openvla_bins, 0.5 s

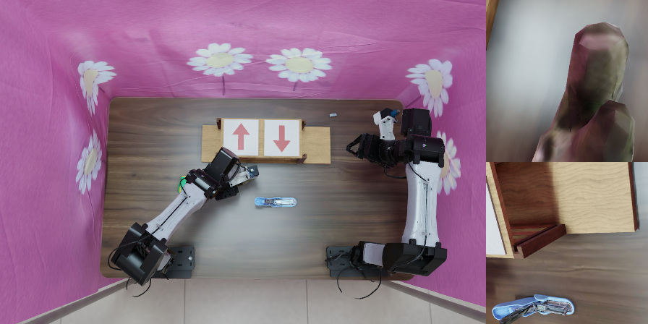R 322 -30 1116, -49 -2 87, 84 27 47, 66. L -36 61 1264, 32 4 95, 27 95 -13, 42. Camera 1314, 0 -17 -99

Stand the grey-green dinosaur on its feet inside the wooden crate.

88 117 123 93 70 148 176 146 115 98 196 152 131 0
